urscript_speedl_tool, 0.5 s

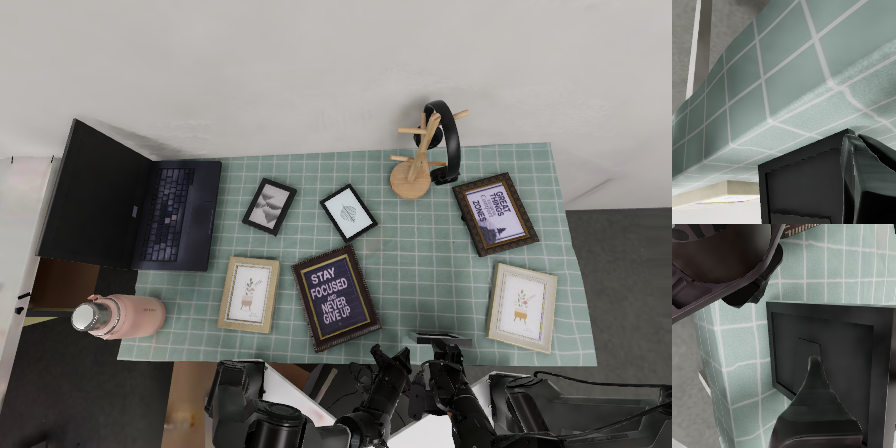R 140 743 -77, -14 82 56, 7 -55 83, 49. L 87 860 -88, 40 76 52, -64 -17 75, 0. Camera 893, -9 96 27, 100 9 0

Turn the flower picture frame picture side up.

speedl(in_tool([-0.001, 0.000, 0.000, -0.01, -0.01, 0.01]), a=5) # right
rq_move(133) # right
speedl(in_tool([0.000, -0.002, -0.002, 0.01, 0.00, 0.00]), a=5) # left
rq_move(255) # left
